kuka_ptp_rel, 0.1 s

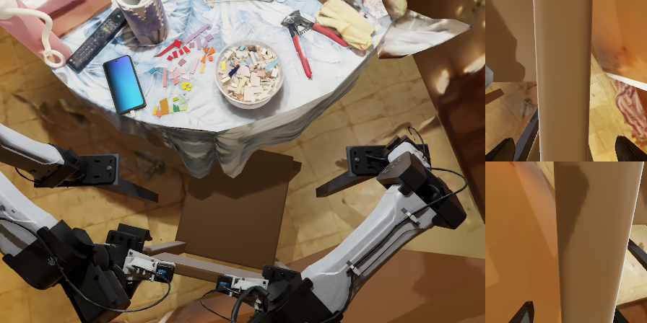R joints 132 123 114 -75 0 56, -291 -71 118, -6 7 -100, 97 -25 -8, 57. L joints -142 84 63 -56 -10 -37, -216 197 113, -6 -27 -96, -97 24 0, 83. Camera -164 -14 830, 21 -1 -98, -3 -100 0

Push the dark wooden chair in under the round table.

R: PTP_REL {A1 0.02, A2 -0.24, A3 -1.09, A4 1.14, A5 0.04, A6 -0.01}
R: GRIP(55.6)
L: PTP_REL {A1 0.14, A2 0.25, A3 -0.38, A4 0.62, A5 0.03, A6 0.14}
L: GRIP(81.9)
